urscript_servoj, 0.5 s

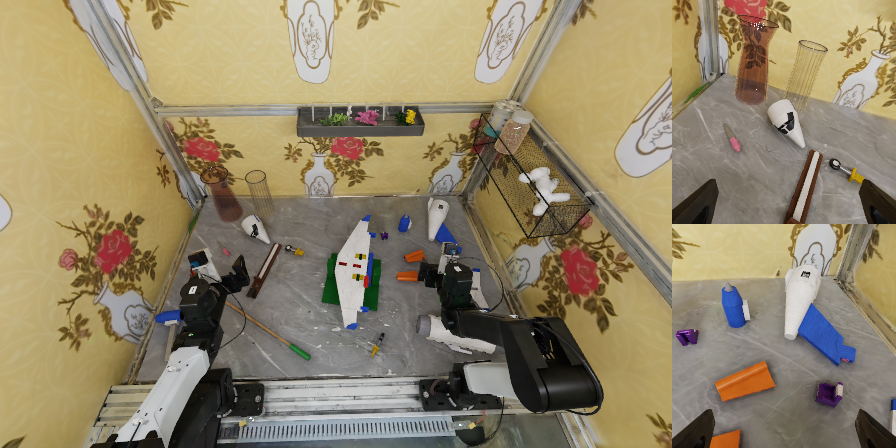R joints 4 77 14 39 12 3, 344 -319 105, 91 -16 -38, -16 -99 4, 94. L joints 3 46 13 21 -1 -13, 307 322 185, 97 6 -21, 11 -97 23, 94. Camera -109 17 849, 64 -1 -77, -2 -100 0
servoj([0.0672, 1.3456, 0.2461, 0.6890, 0.2154, 0.0529]) # right
rq_move(0) # right
servoj([0.0444, 0.8105, 0.2223, 0.3583, -0.0172, -0.2349]) # left
rq_move(0) # left

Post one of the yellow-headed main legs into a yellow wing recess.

servoj([0.0671, 1.3248, 0.2662, 0.6480, 0.2152, 0.0524]) # right
servoj([-0.3286, 0.4002, 0.3595, -0.4432, -0.2497, -0.2601]) # left
rq_move(10) # left
